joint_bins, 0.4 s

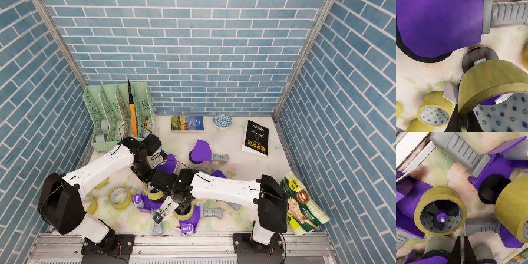R joints 70 98 79 -58 6 -71, 139 30 129, 16 18 -97, 62 75 24, 5. L joints -32 90 72 -72 0 9, 231 161 123, 0 0 -100, -66 -75 0, 8. Camera -124 -48 880, 64 -1 -77, -1 -100 1

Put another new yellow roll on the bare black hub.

128 128 128 128 128 128 11 127 131 121 137 126 128 1
